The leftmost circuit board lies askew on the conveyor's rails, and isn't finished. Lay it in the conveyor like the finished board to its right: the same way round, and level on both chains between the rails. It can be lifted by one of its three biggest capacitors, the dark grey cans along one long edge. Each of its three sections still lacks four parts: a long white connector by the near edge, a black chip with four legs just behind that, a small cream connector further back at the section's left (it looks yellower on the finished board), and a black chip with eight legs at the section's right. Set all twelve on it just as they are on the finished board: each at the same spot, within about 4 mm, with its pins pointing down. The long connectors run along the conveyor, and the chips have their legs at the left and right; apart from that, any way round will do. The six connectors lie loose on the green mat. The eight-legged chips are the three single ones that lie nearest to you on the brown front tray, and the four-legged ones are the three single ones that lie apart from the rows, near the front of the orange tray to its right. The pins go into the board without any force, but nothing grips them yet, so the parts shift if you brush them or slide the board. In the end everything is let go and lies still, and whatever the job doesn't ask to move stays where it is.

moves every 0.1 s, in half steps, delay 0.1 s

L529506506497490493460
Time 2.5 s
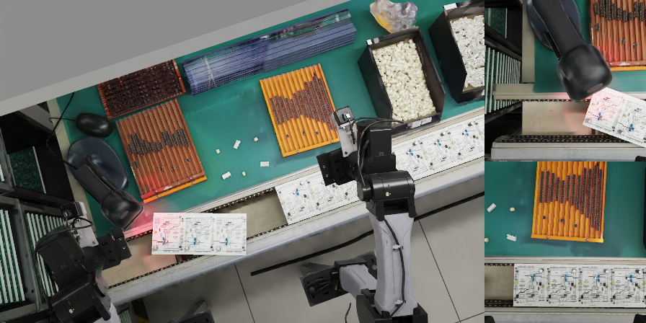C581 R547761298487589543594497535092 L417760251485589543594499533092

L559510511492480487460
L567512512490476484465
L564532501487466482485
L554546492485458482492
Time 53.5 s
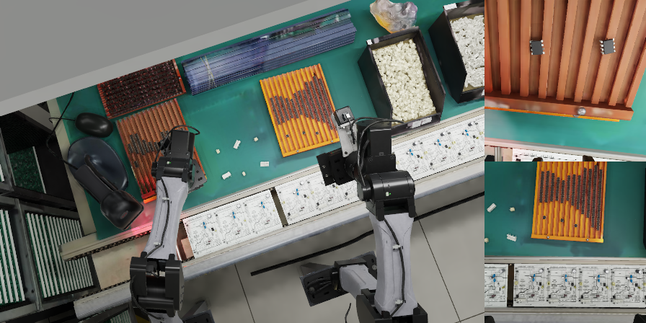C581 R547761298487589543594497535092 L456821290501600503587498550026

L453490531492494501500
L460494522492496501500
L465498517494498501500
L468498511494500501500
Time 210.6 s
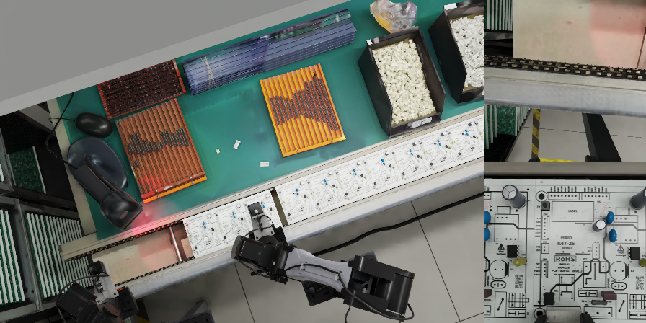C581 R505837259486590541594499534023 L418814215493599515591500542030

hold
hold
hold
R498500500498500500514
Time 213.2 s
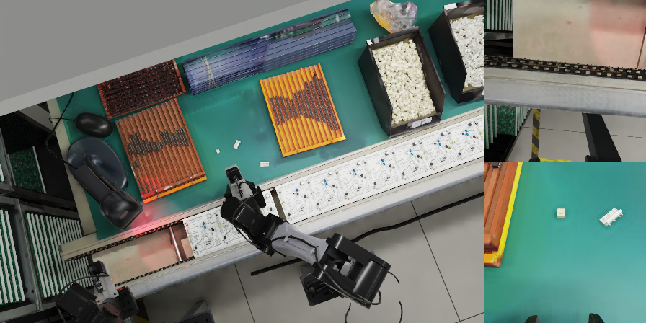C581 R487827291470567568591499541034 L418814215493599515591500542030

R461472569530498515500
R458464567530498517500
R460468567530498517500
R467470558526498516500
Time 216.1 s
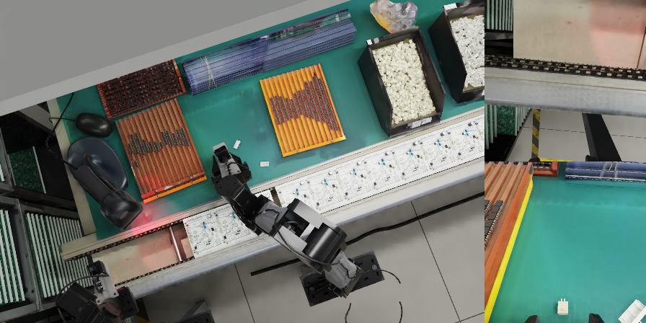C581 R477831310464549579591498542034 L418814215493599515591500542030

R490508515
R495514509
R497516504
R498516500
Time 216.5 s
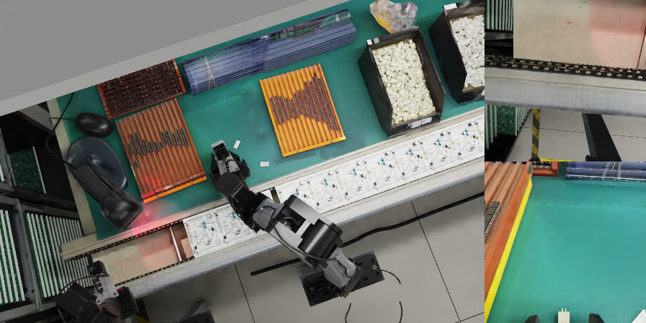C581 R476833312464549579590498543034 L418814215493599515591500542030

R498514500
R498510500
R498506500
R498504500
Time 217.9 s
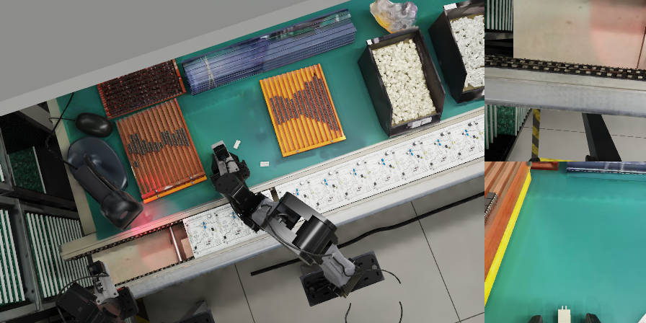C581 R476835312463548579590499543029 L418814215493599515591500542030

R500500498500500498492
R500502498500500500492
R502502498500500500492
R500500498500500500492
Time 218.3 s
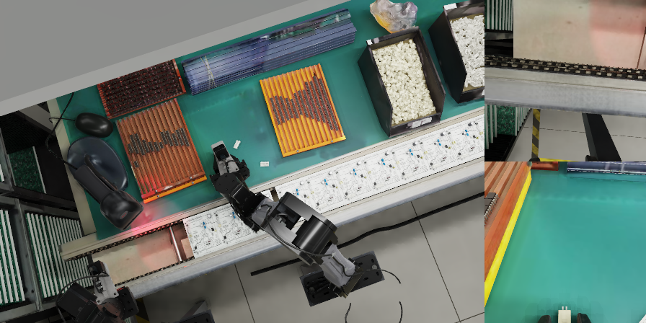C581 R476835312463548580590498543017 L418814215493599515591500542030

R500500498500500500493
R502500498498500500494
R502500500498500500495
R502500500500500500495
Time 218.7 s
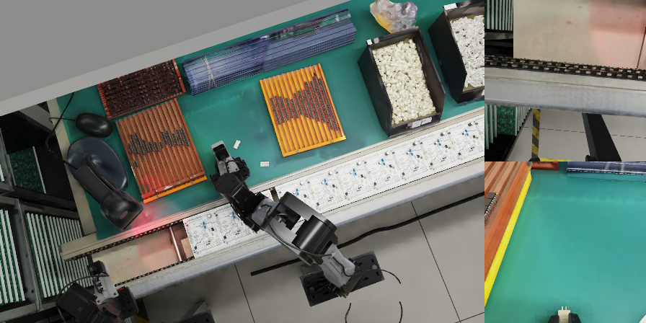C581 R476835312463548580590498543007 L418814215493599515591500542030

R500502498498500500495
R500500498500500500495
R500452500500500500506
R498402502
R503380490491500495500
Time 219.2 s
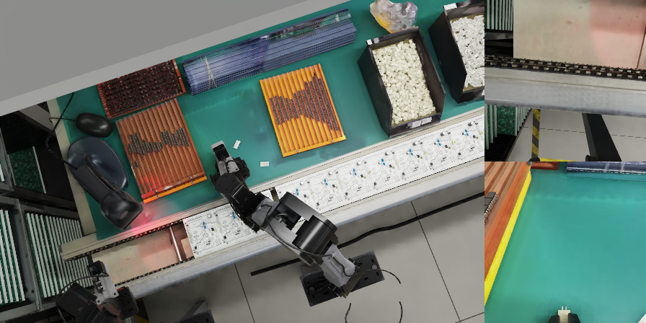C581 R476834312464549579590498543007 L418814215493599515591500542030

R507370481487500492500
R515420468476500484500
R527482455463500474500
R532524448456500469500
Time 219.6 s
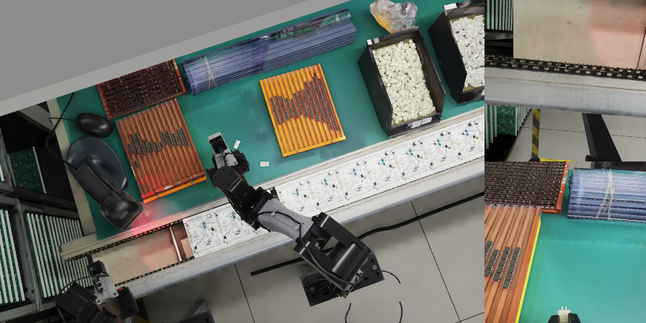C581 R476814312464551578590498543007 L418814215493599515591500542030

R533530442452498469500
R529512440453498473500
R525496441455498475500
R527498437455500475500
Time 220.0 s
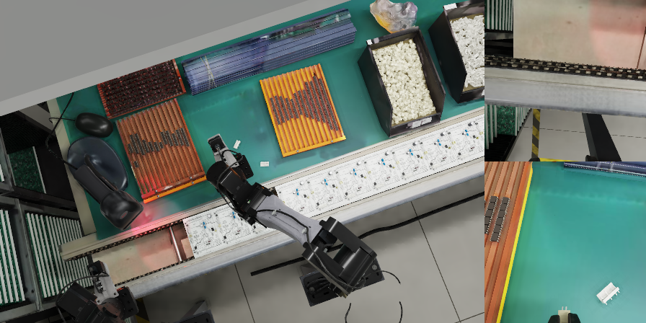C581 R480818307473571565589493545007 L418814215493599515591500542030

R530510434453500473500
R535528426450498472500
R537540425448498470500
R539542425444498467500
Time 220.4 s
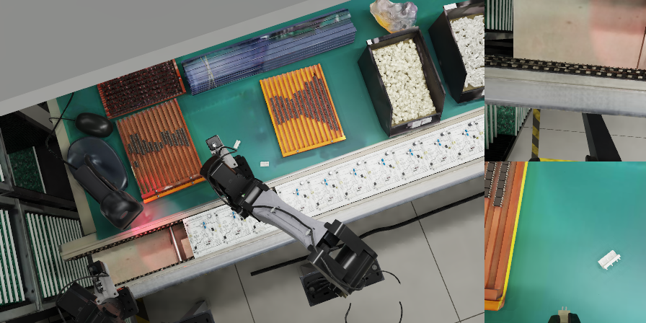C581 R481818301481584550588492547007 L418814215493599515591500542030

R542542423442498465500
R544530424442498465500
R548522424442500465500
R550520422442500465500
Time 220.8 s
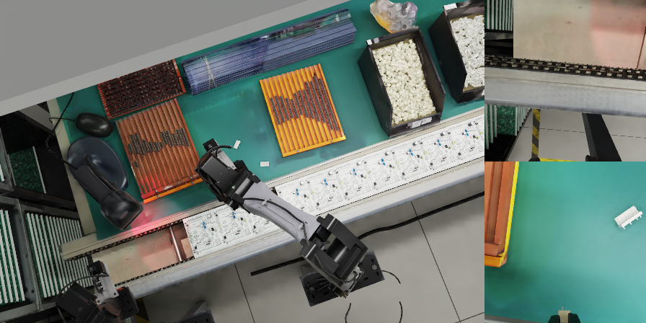C581 R483822294491595529585493552007 L418814215493599515591500542030

R552520421440500465500
R558518420439500463500
R558514420439500463500
R560512422439498463500
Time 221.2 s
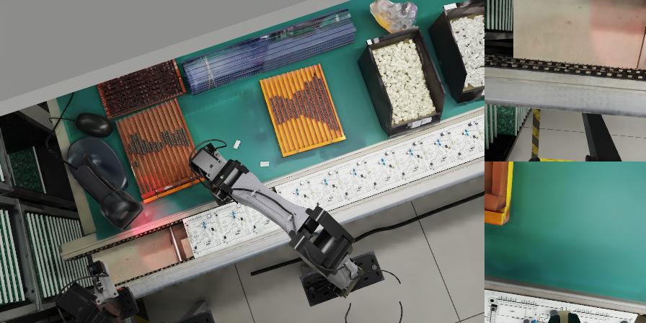C581 R485824287502600507584495554007 L418814215493599515591500542030

R562508420437496464500
R563508418437496464500
R563506418437496464500
R558510424446496470500
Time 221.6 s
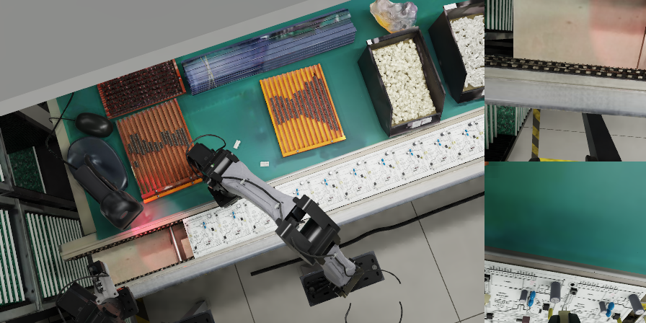C581 R489828280513598484582498557007 L418814215493599515591500542030

R551512431455498473500
R547510440465500479500
R544508450472500482500
R543510454476500482500
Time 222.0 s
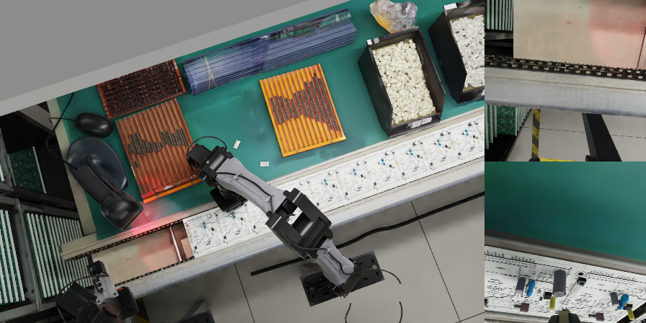C581 R491831275519594471581501558007 L418814215493599515591500542030

R543514458479500481500
R538516463480500483500
R535518467482500485500
R533518468482500485500
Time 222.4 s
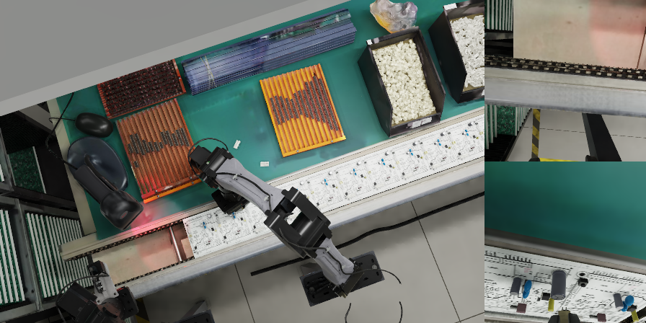C581 R492833273521593469581501558007 L418814215493599515591500542030

R531518470484500485500
R530512472484502485500
R530508472484502487500
R531504470484502487500
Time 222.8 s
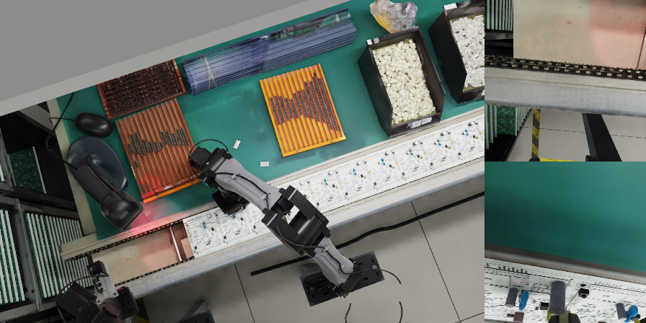C581 R493835273521592468581501559007 L418814215493599515591500542030

R531504470484502487500
R531504470484502487500
R531504470484502487500
R528502474486500488500
R523498481490500488500
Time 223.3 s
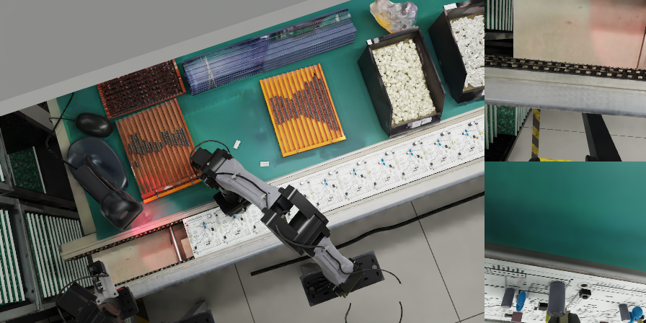C581 R494836272523591466581502558007 L418814215493599515591500542030

R518492487493500491500
R514492490495500493500
R509494493
R505496497
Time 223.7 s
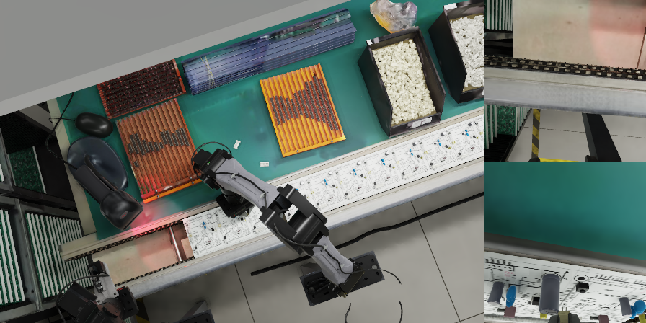C581 R496836270526589462581501558007 L418814215493599515591500542030

hold
hold
hold
hold
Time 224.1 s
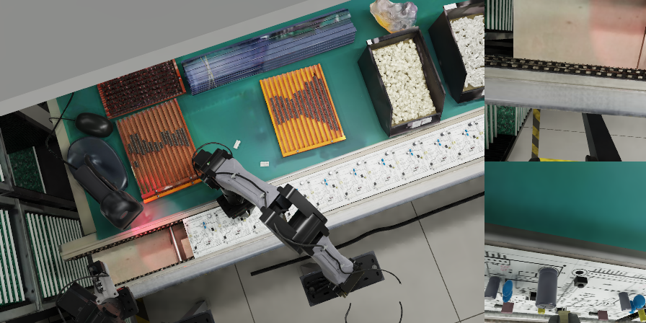C581 R496835269527588461581501558007 L418814215493599515591500542030

R500506502
R500512502
R502518502
R499522504
R497520506
R493516509505500505500
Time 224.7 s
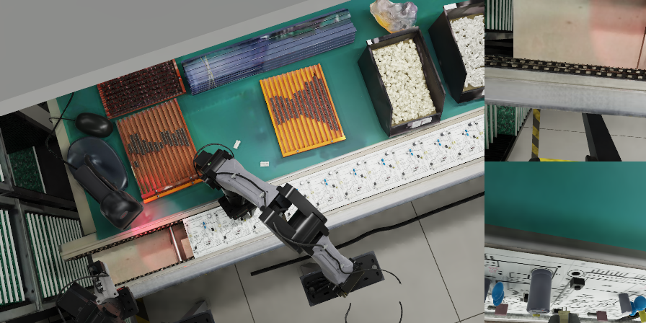C581 R498836268528587460582500558007 L418814215493599515591500542030

R490512511505500505500
R488510512505500507500
R488510512505500507500
R488510512505500507500
